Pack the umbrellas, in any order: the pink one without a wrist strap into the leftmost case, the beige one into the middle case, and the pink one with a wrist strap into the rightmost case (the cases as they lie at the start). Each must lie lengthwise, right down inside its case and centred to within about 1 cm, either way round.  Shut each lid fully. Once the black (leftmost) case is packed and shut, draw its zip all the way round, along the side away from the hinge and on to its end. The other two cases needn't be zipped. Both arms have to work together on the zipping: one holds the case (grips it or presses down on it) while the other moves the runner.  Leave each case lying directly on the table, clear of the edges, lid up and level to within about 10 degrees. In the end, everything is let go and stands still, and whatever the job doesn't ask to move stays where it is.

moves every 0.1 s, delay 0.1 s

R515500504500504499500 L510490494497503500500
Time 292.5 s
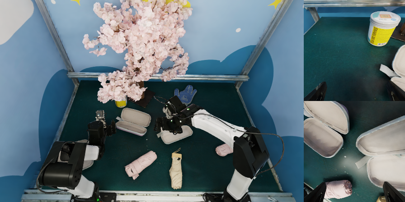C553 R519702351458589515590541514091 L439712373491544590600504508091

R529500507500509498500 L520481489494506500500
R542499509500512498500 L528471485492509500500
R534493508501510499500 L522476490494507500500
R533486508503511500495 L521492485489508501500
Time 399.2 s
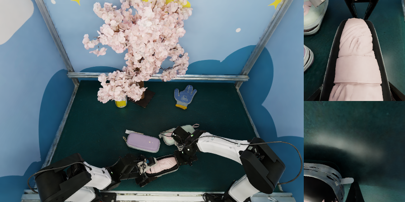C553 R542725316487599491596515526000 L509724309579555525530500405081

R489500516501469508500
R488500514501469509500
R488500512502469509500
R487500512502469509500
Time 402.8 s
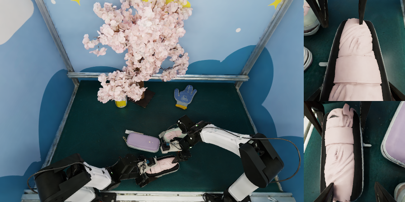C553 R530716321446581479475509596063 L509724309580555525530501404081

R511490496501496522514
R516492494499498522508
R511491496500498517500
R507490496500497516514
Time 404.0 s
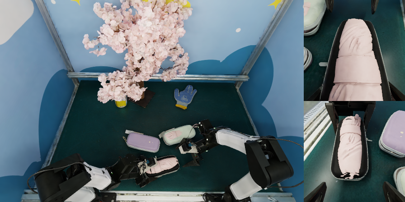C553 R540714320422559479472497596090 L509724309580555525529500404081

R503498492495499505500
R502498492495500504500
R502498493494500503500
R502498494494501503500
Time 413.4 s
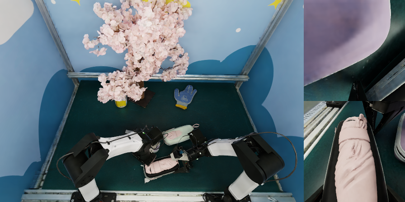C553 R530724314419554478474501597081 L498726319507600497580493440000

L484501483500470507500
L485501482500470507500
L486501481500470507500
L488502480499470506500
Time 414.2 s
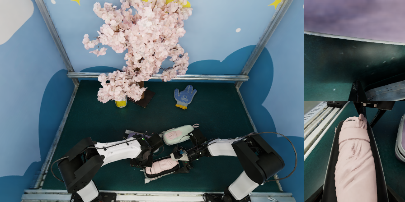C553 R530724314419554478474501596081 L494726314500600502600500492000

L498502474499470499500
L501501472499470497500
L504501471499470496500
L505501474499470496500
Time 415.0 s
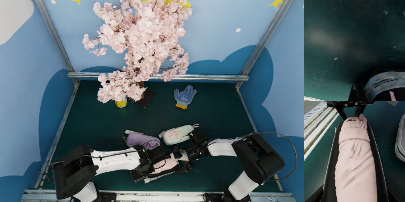C553 R530724314419554478474501597081 L495727303501600501589499545000

L507501487499469496500
L507500488499473496500
L507501490500477496500
L506501492500484496500
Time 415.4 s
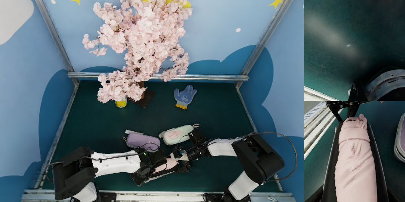C553 R530724314419554478474500597081 L496727300502600500574498567000

L506501494500490496500
L506500494500495496500
L506500494501498496500
L502491493501499496500
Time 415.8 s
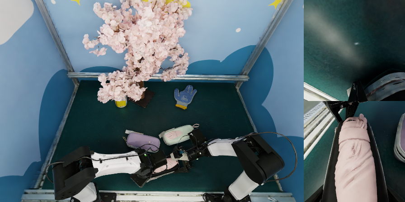C553 R530724314419554478474500597081 L496727300501600501567498574000

L497482492501500496500
L497465492500500497500
L496454493
L494447494498500502540
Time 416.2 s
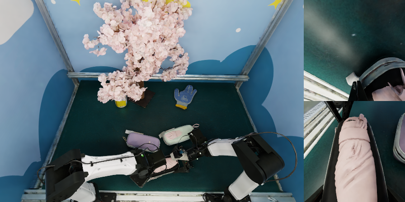C553 R529723315419554479474499597081 L498720299509600503566492574000

R501501498 L488446494498499505540
R501501497 L481466493498499507540
R501501497 L478484492498499509540
R501501497 L477499493498499509540
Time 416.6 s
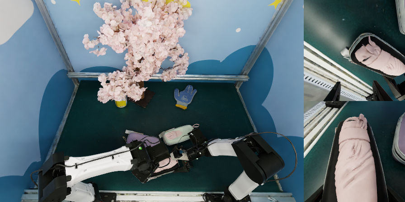C553 R529723315419554479474499597081 L501705299513599502566489574057

R501501497 L482501495498499508523
R501501498 L486500496499500506508
R501501498 L488500497500500505500
R501501498 L490500498500500504500
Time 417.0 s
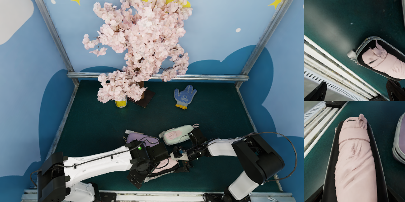C553 R529723315419554479474500597081 L498705298509600500566494574090

L494499500
L496499501
L498499501
hold
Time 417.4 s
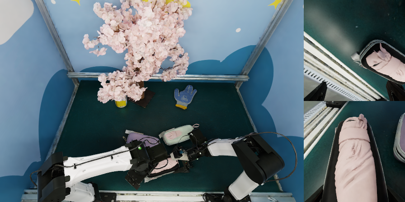C553 R529724314419554478474500597081 L496705297506600500567496575090

hold
hold
hold
hold
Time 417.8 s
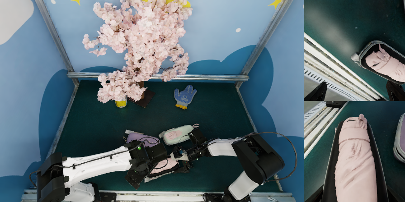C553 R529724314419554478474500597081 L496704298506600501567496575090

hold
R500500500
R500500500500499500514
R500500500500500500511
R500500500500500500508
hold
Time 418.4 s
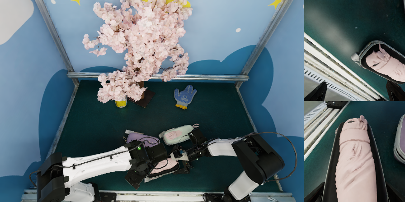C553 R529723314418554478474500597090 L496704298506600501567496574090

R501502501
R501502501
R506483503
R512464504
R514446505
R515441502
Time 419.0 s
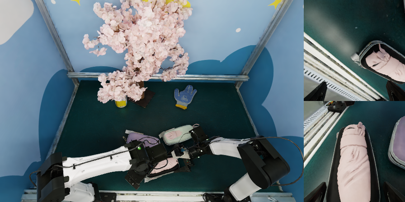C553 R530716316418554480474497597090 L496704298506600501567496574090

R512464493495499498500
R510487487492498496500
R508504486491499496500
R505505491494499497500
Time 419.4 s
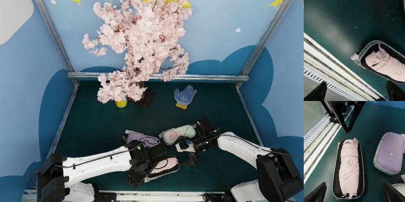C553 R533703317418553480474495596090 L496704298506600501567495574090

R503504496496500498500
R502503498497500499500
R502503499
R501502500
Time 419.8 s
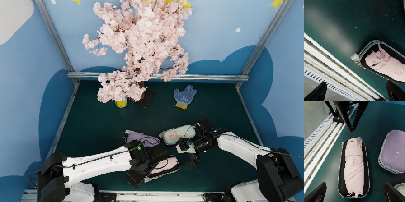C553 R533704316419554478473499596090 L496704298506600501567495574090

hold
hold
hold
hold
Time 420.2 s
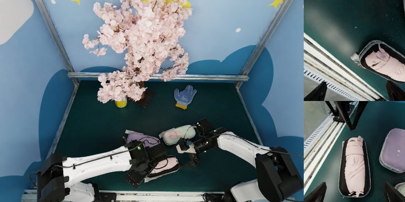C553 R534704315419554478473500596090 L496704298506600501567495574090

hold
hold
hold
hold
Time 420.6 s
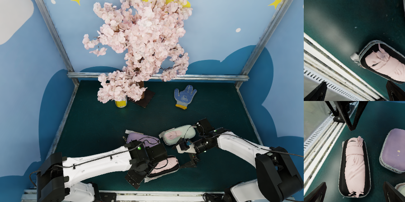C553 R534704315419554477473500596090 L496704298506600501567495574090

hold
hold
hold
hold
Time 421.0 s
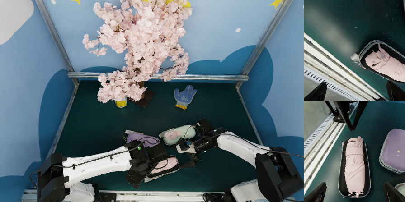C553 R534704316419554478473500596090 L496704298506600501567495574090

hold
hold
hold
hold
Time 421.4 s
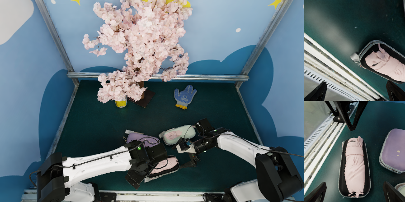C553 R534704316419554478473500596090 L496704298506600501567495574090

done
